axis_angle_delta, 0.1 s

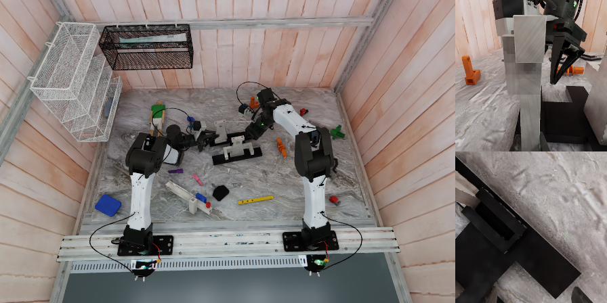R 457 -115 61, 18 39 -91, 79 -60 -10, 61. L 441 41 71, 24 -97 -1, -97 -24 0, 12. Camera -148 -5 966, 49 0 -87, -2 -100 -1

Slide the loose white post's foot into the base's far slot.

right position: 0.0 0.0 0.0; rotation: 0.20 0.06 -0.98 0.1; gripper: 6.1
left position: 0.2 -0.5 0.0; rotation: 0.20 -0.03 -0.98 2.0; gripper: 0.0
